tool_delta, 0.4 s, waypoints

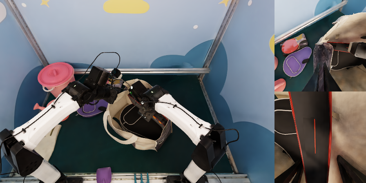R 85 664 431, 19 88 45, 64 -45 62, 80. L -101 593 477, 39 72 58, 81 2 -58, 11. Camera 879, 1 77 63, 100 -1 0

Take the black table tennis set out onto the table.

R508484511511503500494 L491502500499498497496
